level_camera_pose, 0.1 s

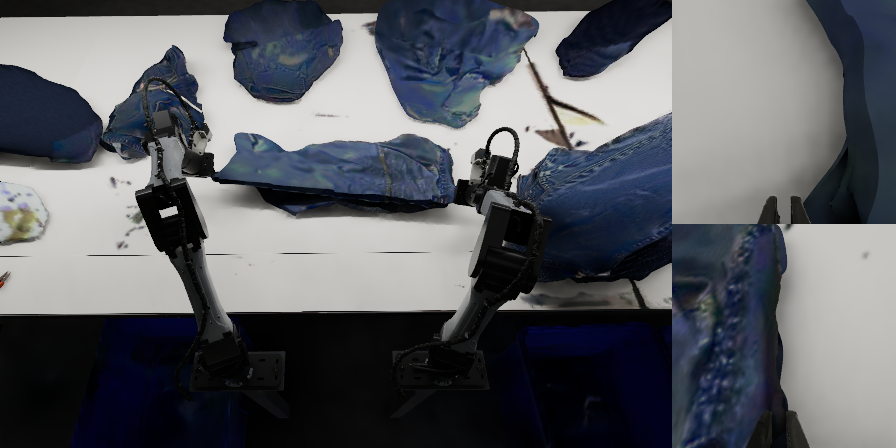R 339 869 638, -7 72 69, 98 17 -7, 10. L -366 875 713, 19 90 40, 97 -12 -19, 9. Camera 952, -1 85 52, 100 1 0
R585717410493572569598517493010 L408719428519590540597488481009

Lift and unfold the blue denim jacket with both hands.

R584714397490584554598518491004 L408715414519595525597485483003
